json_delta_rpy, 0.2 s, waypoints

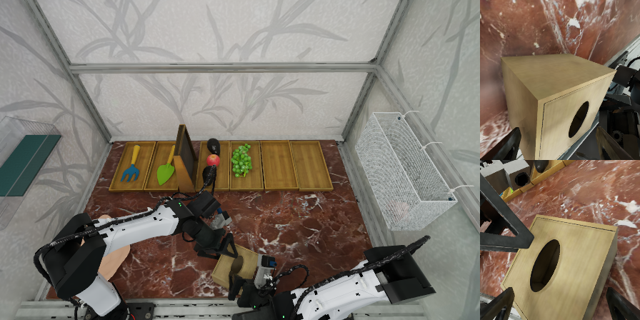R 90 -77 84, 74 39 -55, 6 -86 -51, 93. L 152 -19 92, -30 -59 -75, -16 -74 65, 74. Camera -122 -61 886, 64 0 -77, -1 -100 0

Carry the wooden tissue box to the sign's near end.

{"right": {"position": {"x": 0.5, "y": 7.9, "z": 4.6}, "rotation": {"roll": 1.2, "pitch": 0.5, "yaw": 0.4}}, "left": {"position": {"x": 1.9, "y": 0.0, "z": -0.9}, "rotation": {"roll": 0.5, "pitch": 0.0, "yaw": 1.6}}}
